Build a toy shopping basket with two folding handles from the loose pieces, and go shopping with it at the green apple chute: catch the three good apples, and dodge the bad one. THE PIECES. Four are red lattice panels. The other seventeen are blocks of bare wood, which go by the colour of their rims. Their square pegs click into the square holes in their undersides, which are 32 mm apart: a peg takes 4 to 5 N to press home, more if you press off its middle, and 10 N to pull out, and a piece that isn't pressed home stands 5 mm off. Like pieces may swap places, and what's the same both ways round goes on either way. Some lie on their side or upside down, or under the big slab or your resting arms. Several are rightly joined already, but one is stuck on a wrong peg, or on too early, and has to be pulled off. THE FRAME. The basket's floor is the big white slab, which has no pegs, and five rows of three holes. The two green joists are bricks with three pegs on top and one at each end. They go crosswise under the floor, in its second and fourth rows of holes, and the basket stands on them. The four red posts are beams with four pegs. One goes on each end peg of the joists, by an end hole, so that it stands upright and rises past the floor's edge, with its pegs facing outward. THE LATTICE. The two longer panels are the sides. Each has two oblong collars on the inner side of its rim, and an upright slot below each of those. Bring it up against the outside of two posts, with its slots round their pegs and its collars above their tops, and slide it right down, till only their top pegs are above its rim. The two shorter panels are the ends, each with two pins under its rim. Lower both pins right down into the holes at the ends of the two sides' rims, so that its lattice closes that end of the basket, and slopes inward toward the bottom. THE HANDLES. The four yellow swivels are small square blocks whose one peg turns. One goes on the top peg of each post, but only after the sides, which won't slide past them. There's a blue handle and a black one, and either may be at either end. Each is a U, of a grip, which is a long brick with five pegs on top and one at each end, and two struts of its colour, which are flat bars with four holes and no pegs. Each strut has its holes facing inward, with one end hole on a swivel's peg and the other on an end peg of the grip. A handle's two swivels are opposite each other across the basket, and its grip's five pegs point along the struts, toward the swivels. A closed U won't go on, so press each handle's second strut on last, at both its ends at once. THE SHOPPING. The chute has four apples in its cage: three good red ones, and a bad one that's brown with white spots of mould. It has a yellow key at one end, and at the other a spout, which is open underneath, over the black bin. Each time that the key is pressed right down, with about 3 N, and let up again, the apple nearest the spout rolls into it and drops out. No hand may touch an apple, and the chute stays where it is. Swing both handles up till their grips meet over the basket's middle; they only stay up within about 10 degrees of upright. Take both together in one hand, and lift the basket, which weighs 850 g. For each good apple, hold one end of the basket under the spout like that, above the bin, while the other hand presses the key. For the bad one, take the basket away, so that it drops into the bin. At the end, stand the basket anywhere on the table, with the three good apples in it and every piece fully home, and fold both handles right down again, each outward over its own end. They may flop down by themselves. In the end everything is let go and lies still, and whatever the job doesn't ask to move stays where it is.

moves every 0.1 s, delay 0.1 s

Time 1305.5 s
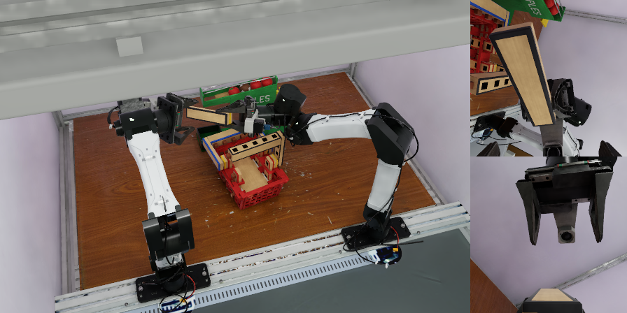C548 R493702470404484477503411546031 L478693464568537563515409538071

R503488496510504507490 L500504502498501498500
R502489498507503506490 L500504502498501498500
R501491499504503504490 L499504502498500498500
R500493500501502503490 L499504502498500498500
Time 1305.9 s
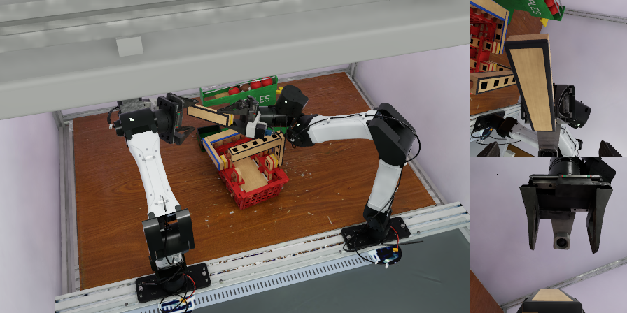C548 R493701469404482477508407537031 L478693464568537563514409538071

R500495500500502502490 L499504502498501498500
R500494500 L500504502498501498500
R500495500 L500504502498501498500
R500494500 L500504502498501498500
R500494500 L500504502498501498500
R500495500 L500504503498501498500
R500495501 L499504502
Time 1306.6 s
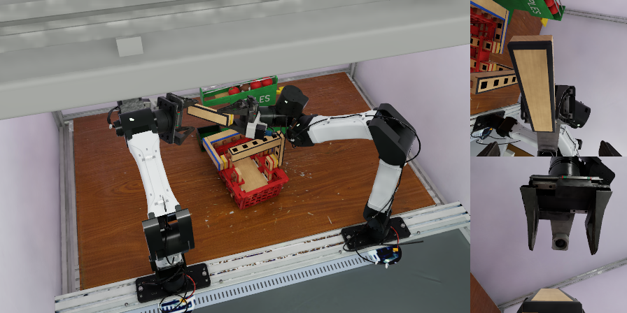C548 R493700469404482476509407536031 L478693464568537563514409538071

R500495501 L499504502
R500495501 L500503501
R500495501 L500503501
R500495501 L500503501
R500495500 L500503501
